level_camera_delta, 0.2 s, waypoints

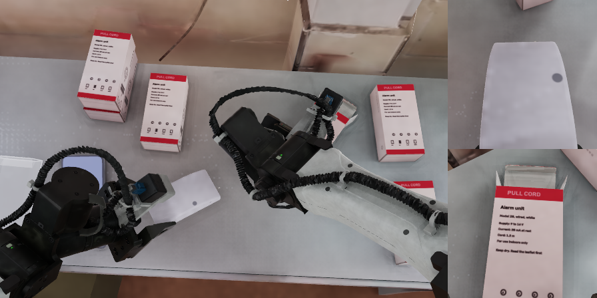R 131 722 253, 35 77 53, 84 0 -55, 93. L -100 721 147, 69 63 34, 46 -3 -89, 54. Camera 801, 0 95 32, 100 0 0

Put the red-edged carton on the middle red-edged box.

R498515508503508503501 L502496502502501499496
